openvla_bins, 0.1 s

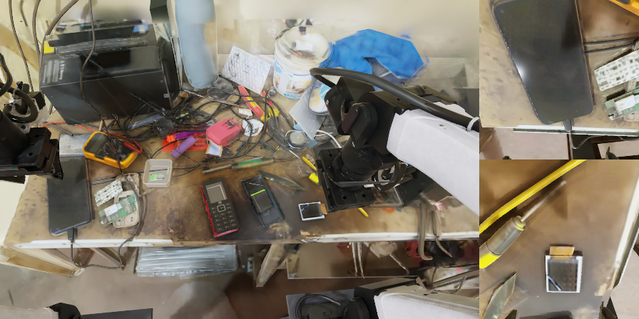R 166 67 552, -5 49 87, 14 86 -48, 48. L -337 27 499, -3 51 86, 100 -6 7, 56. Camera 578, 4 -51 -86

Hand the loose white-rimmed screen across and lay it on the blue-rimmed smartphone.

128 128 128 128 128 128 132 128 128 128 128 128 128 156
